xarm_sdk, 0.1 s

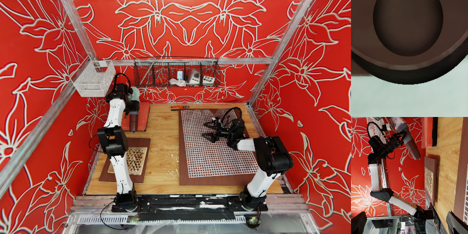R 349 -104 175, 17 98 -4, -9 -2 -100, 95. L 537 350 174, 52 -8 -85, -3 -100 8, 57. Camera -136 63 872, 65 1 -76, 0 -100 -1
right.set_servo_cartesian([349.3, -104.4, 175.2, -92.1, 4.7, -10.0])
right.set_gripper_position(835)
left.set_servo_cartesian([537.5, 349.9, 174.4, 174.7, -31.2, 1.2])
left.set_gripper_position(507)

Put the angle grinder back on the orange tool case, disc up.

right.set_servo_cartesian([349.2, -104.4, 175.0, -92.1, 4.8, -10.0])
right.set_gripper_position(823)
left.set_servo_cartesian([557.6, 365.5, 150.0, 177.0, -30.7, -1.1])
left.set_gripper_position(156)
